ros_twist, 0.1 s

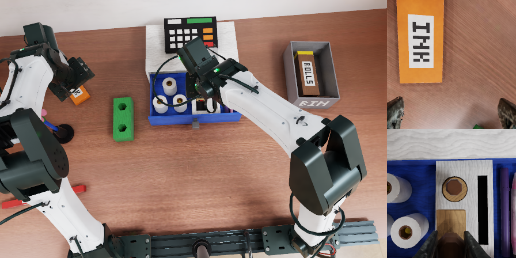R 428 -18 130, 47 5 -88, -1 -100 -6, 20. L 481 356 90, 31 3 -95, 57 -81 16, 74. Camera 72 30 786, 32 -2 -95, -7 -100 0

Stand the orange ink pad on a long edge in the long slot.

right_twist: {linear: {x: -0.006, y: 0.023, z: -0.077}, angular: {x: 0.09, y: -0.08, z: -0.01}}
right_gripper: {position: 0.000}
left_twist: {linear: {x: -0.019, y: -0.017, z: -0.005}, angular: {x: -0.18, y: 0.10, z: 0.04}}
left_gripper: {position: 0.076}
